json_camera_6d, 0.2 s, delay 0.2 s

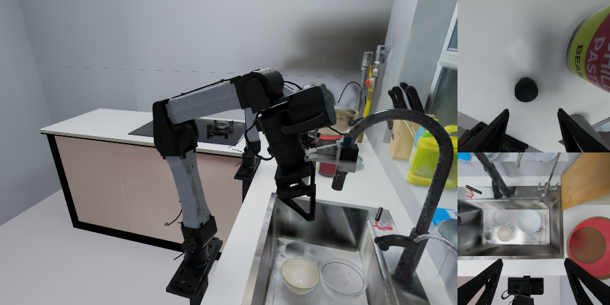R 161 96 535, 42 87 25, -28 39 -88, 95. L 348 7 1293, 5 92 39, 52 31 -80, 74. Camera 604, 0 -92 -40
{"right": {"position": [0.161, 0.096, 0.535], "rotation": [0.861, -0.303, -0.409, -0.280, 0.389, -0.878], "gripper": 0.095}, "left": {"position": [0.348, 0.007, 1.293], "rotation": [0.853, -0.247, 0.460, 0.520, 0.310, -0.796], "gripper": 0.074}}

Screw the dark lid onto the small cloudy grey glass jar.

{"right": {"position": [0.161, 0.096, 0.535], "rotation": [0.861, -0.303, -0.409, -0.280, 0.389, -0.878], "gripper": 0.095}, "left": {"position": [0.340, 0.014, 1.302], "rotation": [0.828, -0.228, 0.512, 0.561, 0.328, -0.760], "gripper": 0.074}}
